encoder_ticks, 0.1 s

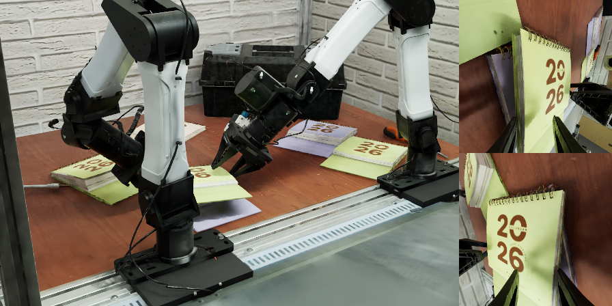R joints 67 101 52 1 6 83, 184 90 57, 34 56 -75, -19 -74 -64, 44. L joints 12 88 40 -53 47 18, 210 221 64, 3 -74 -67, -4 -67 74, 39. Camera -753 683 563, 77 -50 -39, -54 -84 1
2815,3199,2635,2055,2117,2998,44,2182,3051,2508,1450,2584,2252,39

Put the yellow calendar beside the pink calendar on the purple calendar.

2814,3186,2630,2127,2117,2974,44,2188,3004,2464,1449,2638,2220,39
